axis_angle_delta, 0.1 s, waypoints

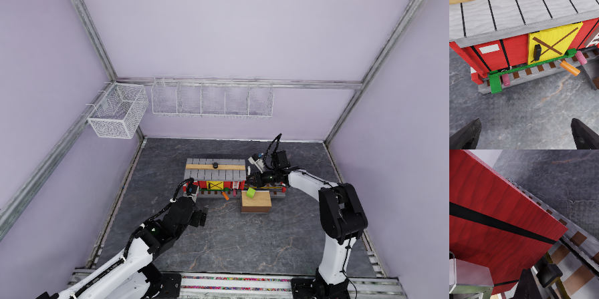R 401 -46 97, 10 85 -51, 60 -46 -65, 0. L 256 168 148, 74 -21 -64, -27 -96 0, 89. Camera -51 50 859, 64 1 -77, 3 -100 1

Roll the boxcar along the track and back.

right position: 0.7 0.4 1.4; rotation: 0.22 -0.98 -0.02 4.2
left position: 0.0 0.0 0.0; rotation: 0.50 -0.29 0.82 0.6; gripper: 9.0
